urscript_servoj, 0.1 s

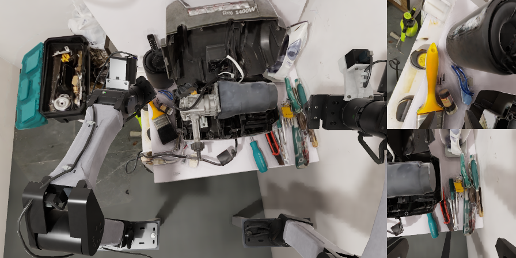R joints -14 77 100 -84 -7 -11, 280 -275 308, 48 1 -88, -1 -100 -2, 92. L joints -8 95 70 -33 6 -44, 410 161 116, 49 -16 -86, 46 -79 41, 30. Camera 79 28 817, 30 -1 -96, -2 -100 1
servoj([-0.2414, 1.3418, 1.7383, -1.4637, -0.1161, -0.1991]) # right
rq_move(0) # right
servoj([-0.1371, 1.6592, 1.2139, -0.5768, 0.1088, -0.7707]) # left
rq_move(172) # left

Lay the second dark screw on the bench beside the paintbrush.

halt
